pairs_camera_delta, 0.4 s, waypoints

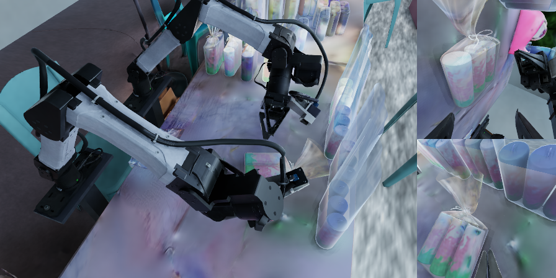R 149 120 583, 71 6 70, 31 87 -38, 0. L 156 -17 686, -22 96 -16, -5 -17 -98, 67. Camera 606, -8 -66 -75

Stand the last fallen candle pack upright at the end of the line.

R: position x=+0 y=-1 z=-2 rotation rx=-0.2 ry=-0.1 rz=+0.1 | L: position x=+2 y=-2 z=-4 rotation rx=-0.2 ry=+0.7 rz=-0.4 grip=+1
